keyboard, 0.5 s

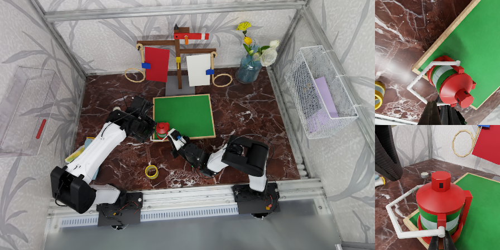R -94 877 386, -69 16 70, 71 0 70, 8. L -164 814 384, 22 94 28, 60 -35 72, 0. Camera 987, -1 89 45, 100 1 0

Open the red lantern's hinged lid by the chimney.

R> d2 f1 w1 e1 x8 L> a1
